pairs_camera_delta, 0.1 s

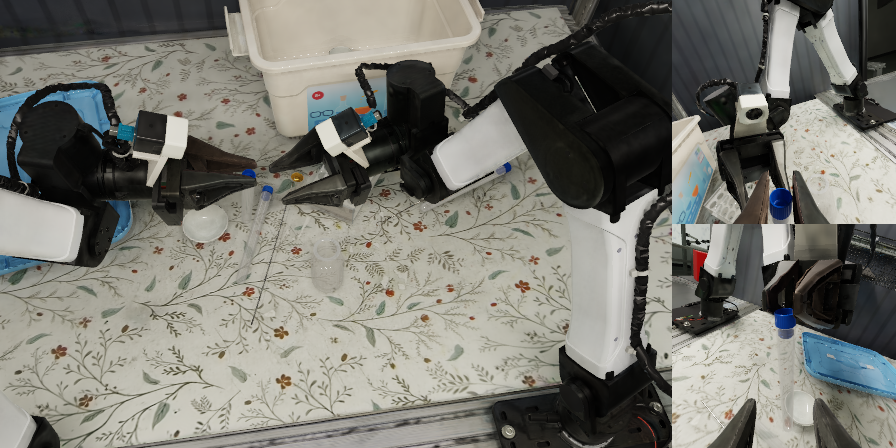R -61 -52 715, -92 33 -20, -38 -89 25, 37. L -102 -56 646, 100 -2 0, 2 95 -31, 14. Camera 711, 0 -55 -84

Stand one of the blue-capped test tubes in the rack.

R: position x=+0 y=-2 z=-3 rotation rx=+0.5 ry=+0.0 rz=+0.2 grip=-1 | L: position x=+0 y=+0 z=+0 rotation rx=+0.1 ry=+0.0 rz=+0.0 grip=-14
